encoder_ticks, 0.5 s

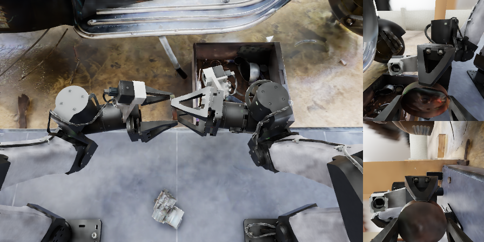R joints 20 87 23 62 -61 88, 247 -14 351, 14 99 -1, -2 -1 -100, 60. L joints -25 89 23 67 57 -2, 247 5 353, 15 -99 -1, -99 -15 2, 61. Camera 8 -16 884, 37 -1 -93, 0 -100 1
2281,3041,2310,2750,1349,3046,60,1765,3059,2309,2812,2692,2028,61

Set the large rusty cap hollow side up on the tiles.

2280,3044,2313,2750,1348,3046,78,1764,3057,2307,2811,2691,2028,50
